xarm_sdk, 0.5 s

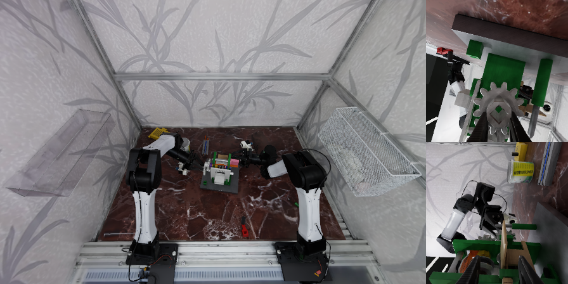R 416 -55 114, 14 99 1, 4 1 -100, 44. L 358 114 106, -26 -84 -47, 96 -16 -24, 23. Camera -51 61 800, 64 -1 -77, -1 -100 0
right.set_servo_cartesian([415.5, -55.1, 114.4, -89.3, -2.2, -8.2])
right.set_gripper_position(395)
left.set_servo_cartesian([357.9, 114.0, 105.9, -152.7, 57.8, 104.4])
left.set_gripper_position(208)

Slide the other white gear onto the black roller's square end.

right.set_servo_cartesian([415.5, -55.1, 114.2, -89.3, -2.2, -8.2])
right.set_gripper_position(396)
left.set_servo_cartesian([354.5, 106.9, 103.1, -152.0, 57.7, 104.8])
left.set_gripper_position(111)
